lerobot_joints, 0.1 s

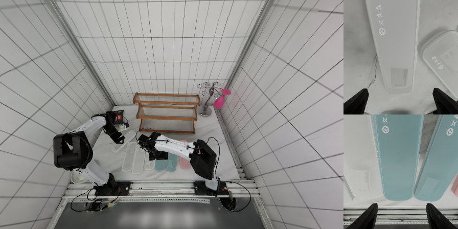R joints 64 113 91 -71 -1 61, 160 19 92, -3 -4 -100, 4 -100 4, 70. L joints 8 102 74 -65 0 47, 303 348 80, -5 -1 -100, -63 -77 4, 93. Camera -55 -59 791, 65 0 -76, 0 -100 0
{"right_j1.pos": 63.9, "right_j2.pos": 112.8, "right_j3.pos": 91.3, "right_j4.pos": -71.0, "right_j5.pos": -0.9, "right_j6.pos": 60.8, "right_grip.pos": 76, "left_j1.pos": 8.0, "left_j2.pos": 102.1, "left_j3.pos": 73.8, "left_j4.pos": -64.7, "left_j5.pos": 0.1, "left_j6.pos": 47.3, "left_grip.pos": 100}

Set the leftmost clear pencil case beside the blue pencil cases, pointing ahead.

{"right_j1.pos": 70.8, "right_j2.pos": 107.7, "right_j3.pos": 82.9, "right_j4.pos": -64.9, "right_j5.pos": -0.7, "right_j6.pos": 68.7, "right_grip.pos": 75, "left_j1.pos": 9.7, "left_j2.pos": 101.4, "left_j3.pos": 64.6, "left_j4.pos": -53.8, "left_j5.pos": 0.0, "left_j6.pos": 47.9, "left_grip.pos": 100}
